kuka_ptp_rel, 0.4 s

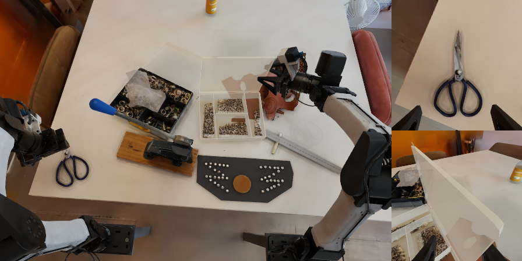R joints -2 120 86 -2 -59 -31, 523 -183 164, 45 85 -30, 88 -47 -3, 53. L joints 34 89 64 -58 0 4, 244 476 92, 11 8 -99, 49 -87 -1, 85. Camera 58 25 779, 38 1 -93, 5 -100 1

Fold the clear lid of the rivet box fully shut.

R: PTP_REL {A1 -0.42, A2 -7.99, A3 -15.59, A4 10.64, A5 1.01, A6 -8.60}
R: GRIP(52.4)
L: GRIP(85.1)
